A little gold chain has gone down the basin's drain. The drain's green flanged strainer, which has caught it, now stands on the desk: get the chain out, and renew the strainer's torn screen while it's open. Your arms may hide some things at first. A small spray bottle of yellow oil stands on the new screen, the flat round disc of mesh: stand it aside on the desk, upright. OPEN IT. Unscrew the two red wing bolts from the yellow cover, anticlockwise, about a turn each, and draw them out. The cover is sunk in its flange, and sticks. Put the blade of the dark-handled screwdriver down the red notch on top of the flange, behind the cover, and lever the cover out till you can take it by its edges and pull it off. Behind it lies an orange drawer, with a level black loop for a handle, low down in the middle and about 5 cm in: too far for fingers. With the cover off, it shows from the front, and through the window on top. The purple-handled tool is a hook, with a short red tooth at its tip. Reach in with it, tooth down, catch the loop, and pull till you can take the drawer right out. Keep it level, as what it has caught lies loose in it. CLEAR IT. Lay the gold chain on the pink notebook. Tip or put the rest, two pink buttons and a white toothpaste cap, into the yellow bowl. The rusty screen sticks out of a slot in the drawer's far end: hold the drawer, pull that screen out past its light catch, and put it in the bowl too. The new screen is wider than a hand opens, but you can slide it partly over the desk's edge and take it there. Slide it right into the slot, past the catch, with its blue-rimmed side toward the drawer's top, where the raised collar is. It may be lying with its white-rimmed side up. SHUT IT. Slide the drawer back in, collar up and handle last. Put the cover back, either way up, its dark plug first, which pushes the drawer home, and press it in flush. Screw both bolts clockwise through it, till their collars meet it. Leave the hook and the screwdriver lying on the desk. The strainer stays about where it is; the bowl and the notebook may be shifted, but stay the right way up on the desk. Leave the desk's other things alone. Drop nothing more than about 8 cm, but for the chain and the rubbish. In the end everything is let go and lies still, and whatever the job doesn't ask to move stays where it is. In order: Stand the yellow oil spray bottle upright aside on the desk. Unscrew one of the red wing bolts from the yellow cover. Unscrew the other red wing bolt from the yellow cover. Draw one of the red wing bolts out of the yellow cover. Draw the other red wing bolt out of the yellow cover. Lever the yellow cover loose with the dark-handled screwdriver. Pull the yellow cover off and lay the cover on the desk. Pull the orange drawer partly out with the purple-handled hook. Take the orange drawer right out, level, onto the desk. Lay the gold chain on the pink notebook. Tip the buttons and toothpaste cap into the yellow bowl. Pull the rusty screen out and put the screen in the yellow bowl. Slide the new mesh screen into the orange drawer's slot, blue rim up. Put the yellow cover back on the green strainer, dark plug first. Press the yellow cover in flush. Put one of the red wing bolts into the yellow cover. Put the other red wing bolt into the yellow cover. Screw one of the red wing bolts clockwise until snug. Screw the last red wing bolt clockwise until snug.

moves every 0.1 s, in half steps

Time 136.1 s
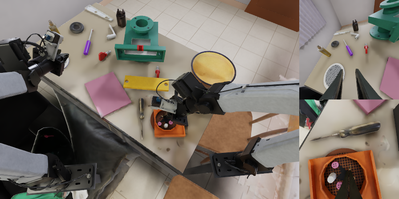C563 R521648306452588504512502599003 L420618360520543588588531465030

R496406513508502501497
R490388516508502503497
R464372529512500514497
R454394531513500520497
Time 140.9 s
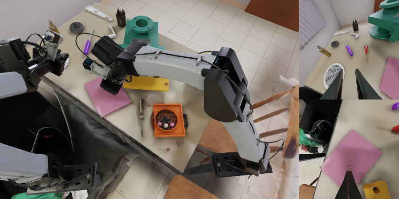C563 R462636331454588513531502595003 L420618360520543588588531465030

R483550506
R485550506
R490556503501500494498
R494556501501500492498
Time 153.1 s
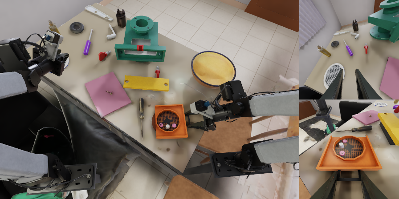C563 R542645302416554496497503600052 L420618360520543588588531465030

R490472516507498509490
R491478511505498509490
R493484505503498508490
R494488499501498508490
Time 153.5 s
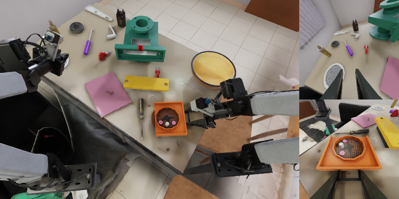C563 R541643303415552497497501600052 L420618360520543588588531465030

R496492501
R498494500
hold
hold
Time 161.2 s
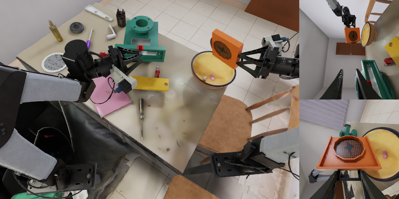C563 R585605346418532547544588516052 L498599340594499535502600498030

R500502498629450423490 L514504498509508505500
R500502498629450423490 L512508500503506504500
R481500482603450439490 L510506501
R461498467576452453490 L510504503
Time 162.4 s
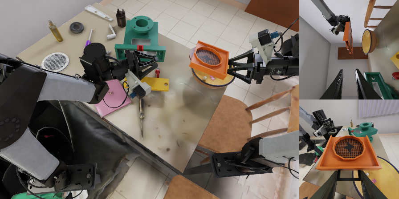C563 R569602335412539527535514593052 L512600336596498527501600504030

R467508466516478484490 L526504511498490498500
R471510466512482484490 L518504512498490498500
R474512469510482486490 L514502512498490498500
R474512469510482486490 L516502510498492498500
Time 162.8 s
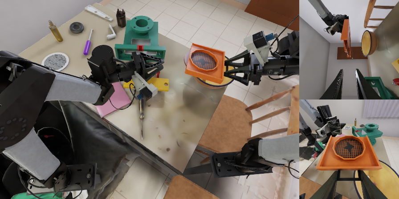C563 R566601333412542523528506596052 L516601335596499528501600503030

R476512471508484487490 L514500510496492501500
R478512471507486489490 L512500511496492501500
R478512471507486489490 L511500509498492500500
R478512471507486489490 L511500509498492498500
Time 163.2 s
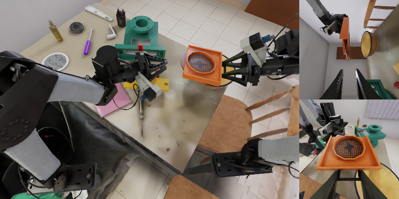C563 R563601331412544521524502597052 L519601335596500528500600501030

R480514473505488489490 L507502509498492500500
R487514478503490492490 L502502512498492500500
R491514481501492492490 L497500510498494498500
R492514483501492494490 L497498510500494498500
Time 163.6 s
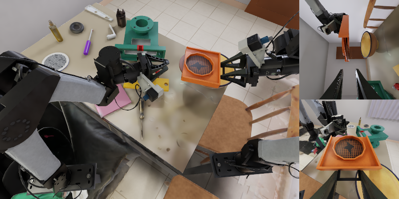C563 R562601330413545519522500598052 L520602335596500529500600501030

R492514483501494494490 L497500510498494498500
R492514485501494494490 L495498509500494498500
R494510487501496496490 L497496508
R497506492 L497498505
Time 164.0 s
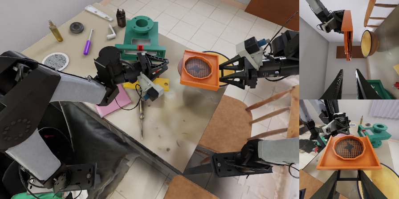C563 R561602328413546517520500598052 L520602336595500531500600501030

R499504496
R500502498
hold
hold
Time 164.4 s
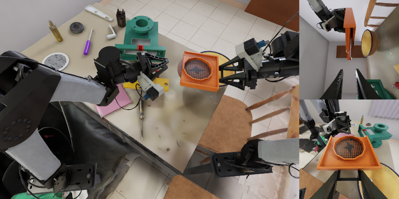C563 R561602327413547517519499598052 L520602336595499531500600501030

hold
L522504495
L543508492
L561508489502502500500
L565504491
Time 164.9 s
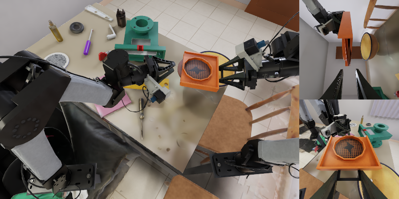C563 R561602327413547517519499598052 L527604334596500529500600500030

L544500498
L526496500
L509494505
L505494503
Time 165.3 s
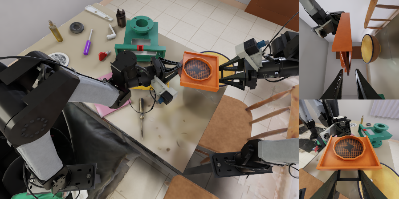C563 R561602327413547517519499598052 L531604334595500530500600500030

L504496501
L504496499
L506496499502502502470
L504498499502502502470
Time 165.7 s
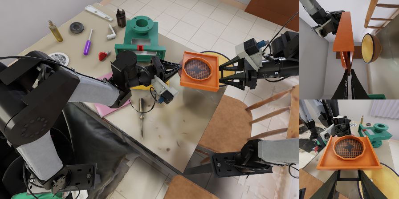C563 R561602327413547517519499598052 L531603334595499531500600501006

L504500497502500502491
L502502498
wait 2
L481494497502502500497
L461488495506502497497
L451488497
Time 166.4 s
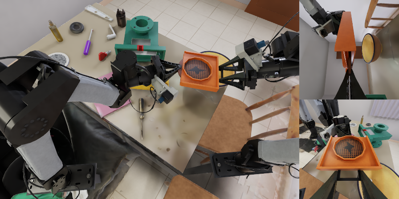C563 R561602328413547517519499598052 L530603334595499531501600502004

L447490495
L431492499
L417492501
L405494501
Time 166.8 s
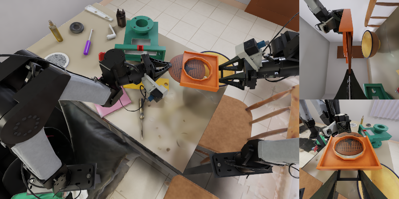C563 R561602328413547517518498598052 L521603336595498531501600503004

L405494501
L433492495
L440492492
L444490488502506500497
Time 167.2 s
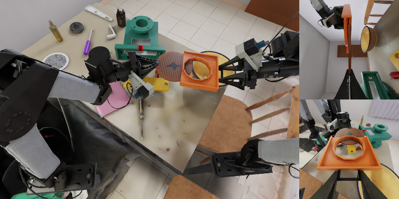C563 R561602328413547517519498598052 L511603339595498532501600503004

L440490488
L452490489
L462494489
L466496491500504500497
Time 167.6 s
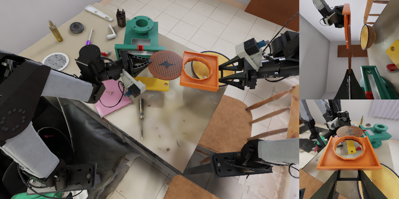C563 R561602328413546517519499598052 L505603340595498531501600503004

L467496493
L469498492
L471500492496502501497
L473502494
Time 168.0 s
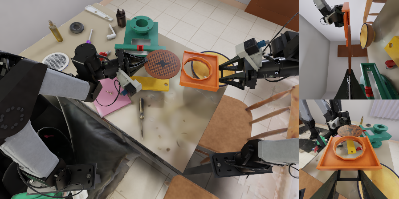C563 R561602328413546517519499598052 L502603341595499531500600504004

L473500494
L477498493
L481498491
L484498490
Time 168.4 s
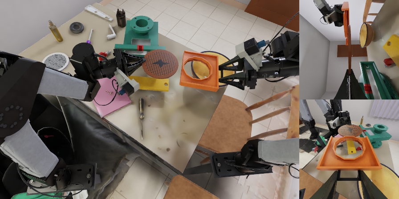C563 R561602328413546517519499598052 L501604341595499531500600503004

L486498490
L487498492
L487498492
L489498491
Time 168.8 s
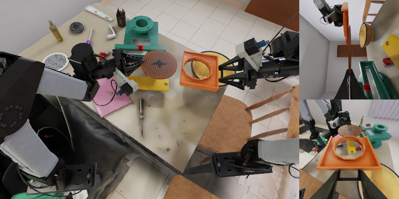C563 R561602328413546517519499598052 L500604341595499531500600502004

L493494491
L497490494
L497490496
L498496500
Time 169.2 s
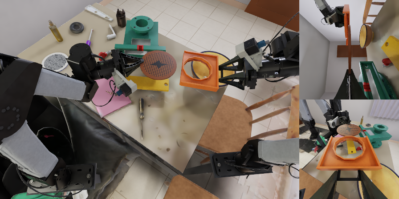C563 R561602328413546517519499598052 L499604340595499530500600502004

hold
hold
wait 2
R517476504500512498490
R536452509500524500490
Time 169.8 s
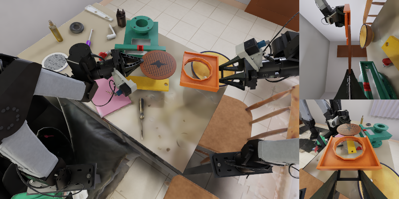C563 R562601327414547519521499598052 L499603340595499530501600502004

R540442513502528500490
R543436518502530500490 L531500504495496507497
R543440516498530502490 L560500508492492515497
R547438518498532502490 L583488513497490521497
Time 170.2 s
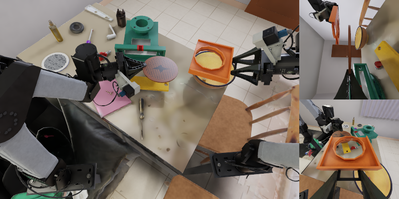C563 R569592329418547532535497594052 L503608339595509530494599490004

R534452513498524502490 L569466519512490512497
R534452511498524502490 L566462527514486514497
R538448513496528503490 L572478526505486520497
R547438516498532500490 L588478524503486524497
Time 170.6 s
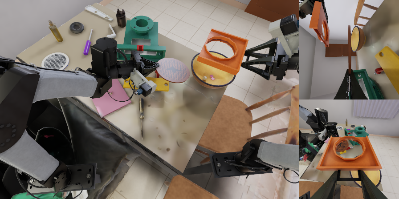C563 R574585331423547542547498588052 L515609340592521532483597485004

R534450511498524500490 L568470523510488515497
R534452511498526502490 L567476529508486517497
R540450513496530503490 L573492530501486522497
R548438513498534502490 L587498532498488527497
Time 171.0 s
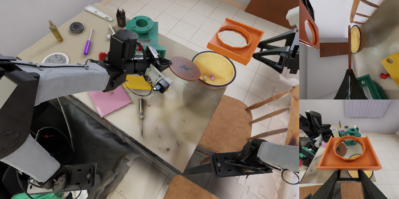C563 R580577332429547552558498581052 L526607341588532535473594481004

R534452509498524502490 L592510538498488527497
R519474503496516503490 L589524544496486529497
R510490503496508503490 L585526547496486527497
R508494503498506500490 L586520549499488524497
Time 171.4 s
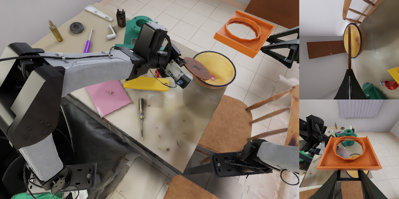C563 R582573332432547556563499577052 L539610346580548536459587473004

R508492503 L582514551501490520497
R509492505 L575510548502490518497
R506492503 L566510539502492514497
R505496503 L555512533505494507497
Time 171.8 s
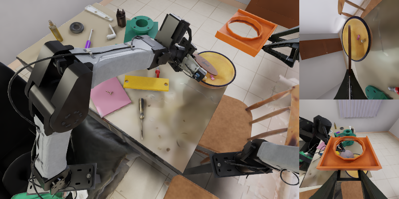C563 R583572333433547557565499576052 L549611353573556539453583471004

L548514526506496503497
L541520519
L538520513
L536518509
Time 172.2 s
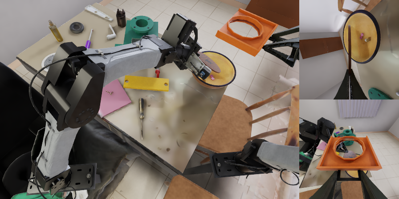C563 R583572333433547558565499576052 L553613356572555542453583472004

L533516507502500502497
L533516507
L533518507
L531516506502500500497
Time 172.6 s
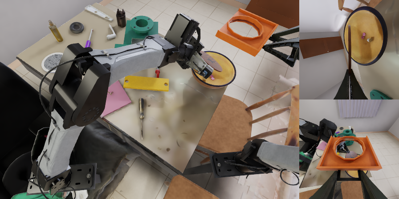C563 R583572333433547558565499576052 L555613358572555543453584472004

L527516502
L524514499
L524512499
L522510499
L522510499
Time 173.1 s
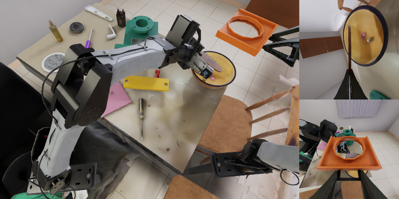C563 R583572333433547558565499576052 L555614358572555543453584472004

L522510499
L518510498
L510504499
L504498501
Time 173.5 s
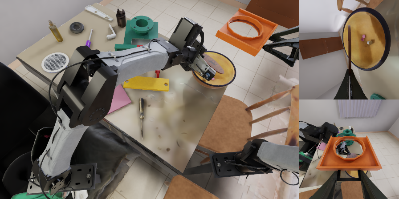C563 R583572333433547558565499576052 L558616358572555543453584473004

L500496502
hold
hold
hold
L507518505
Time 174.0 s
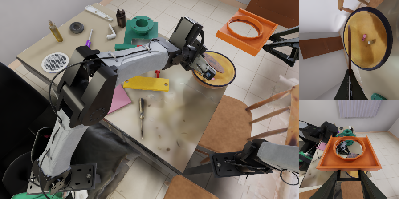C563 R583572333433547558565499576052 L558615358572554543453584473004

L516532510
L513536508
L513538504
L513528504
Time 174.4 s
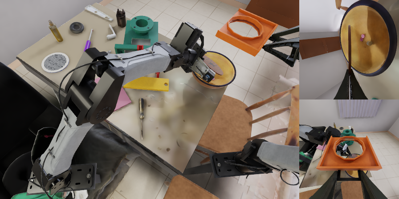C563 R583572333433547558565499576052 L560621360572555543453584472004

L515518504
L512516502
L510514503
L510514503
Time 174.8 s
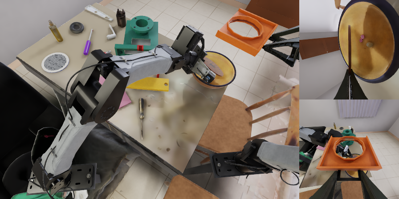C563 R583572333433547558565499576052 L562624361572555543453584473004

L510514503
L508512501
L506512501
L506508499
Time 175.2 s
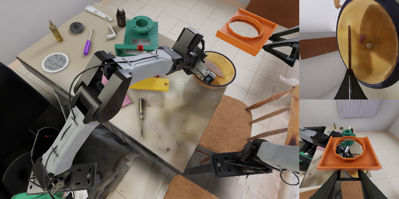C563 R583572333433547558565499576052 L562626361572555543453584473004

L506504499
L504502499
L504502499
hold
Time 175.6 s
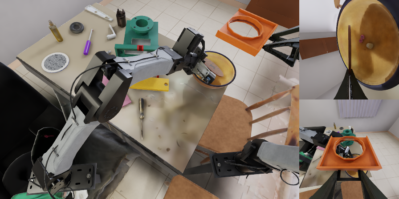C563 R583572333433547558565499576052 L563626361572554543453584473004

L502502498500502500514
L502502498500502500513
L502502498500502500509
hold
